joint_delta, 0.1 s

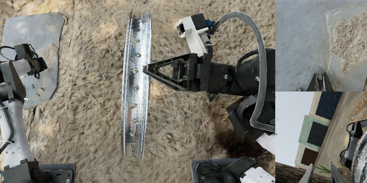R joints 29 64 49 28 -54 82, 217 -34 546, 11 99 13, 33 9 -94, 29. L joints 19 178 123 -7 -3 -6, 556 514 -91, 43 21 -88, 43 -90 0, 10. Camera 60 -1 870, 33 -2 -94, -3 -100 1

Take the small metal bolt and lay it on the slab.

R500500500500500500501 L499502502498500500490
